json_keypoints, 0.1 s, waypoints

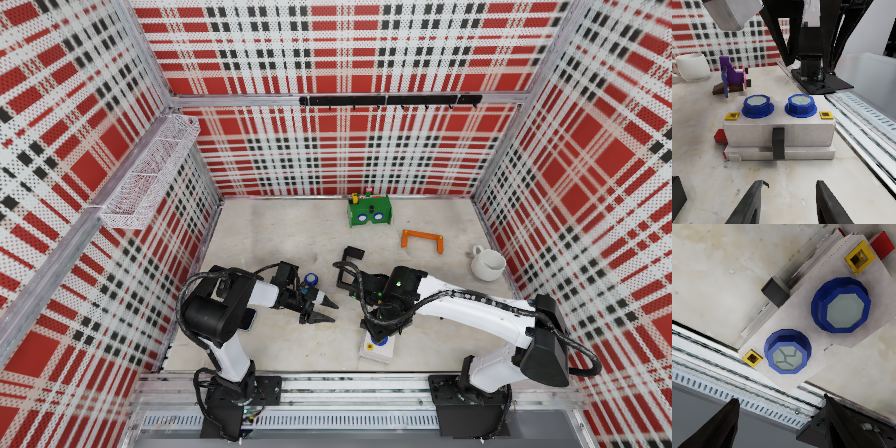R 117 -73 141, -2 1 -100, 48 -88 -2, 57. L 186 62 90, -27 -95 -14, -96 27 -2, 40. Camera -122 51 885, 63 0 -77, 0 -100 0
{"right": {"points": [119.6, -74.1, 261.0, 98.4, -39.0, 141.9, 135.4, -106.2, 140.2]}, "left": {"points": [218.1, 176.2, 106.9, 157.3, 69.9, 89.8, 214.6, 53.6, 91.1]}}

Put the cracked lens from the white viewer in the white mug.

{"right": {"points": [122.7, -70.5, 258.0, 102.9, -36.1, 138.5, 139.7, -103.5, 137.6]}, "left": {"points": [215.9, 177.4, 104.4, 154.9, 71.1, 87.7, 212.6, 54.8, 88.2]}}
